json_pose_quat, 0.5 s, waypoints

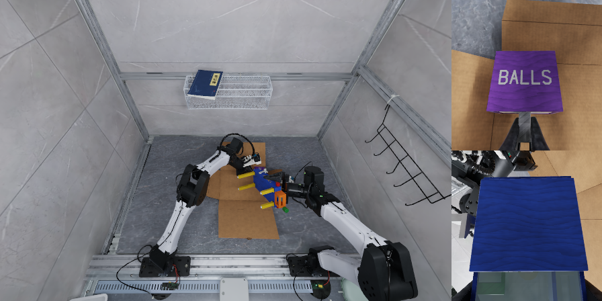R 262 -116 196, 28 92 -26, -53 -8 -84, 84. L 428 -82 49, -6 -72 -69, -100 2 7, 9. Camera -114 64 889, 64 -1 -77, 0 -100 1
{"right": {"position": [0.262, -0.116, 0.196], "rotation": [0.603, -0.732, 0.310, 0.066], "gripper": 0.084}, "left": {"position": [0.428, -0.082, 0.049], "rotation": [0.299, 0.655, -0.647, 0.253], "gripper": 0.009}}

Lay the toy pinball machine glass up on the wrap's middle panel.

{"right": {"position": [0.264, -0.114, 0.214], "rotation": [0.624, -0.730, 0.274, 0.045], "gripper": 0.070}, "left": {"position": [0.436, -0.089, 0.058], "rotation": [0.288, 0.645, -0.652, 0.275], "gripper": 0.000}}
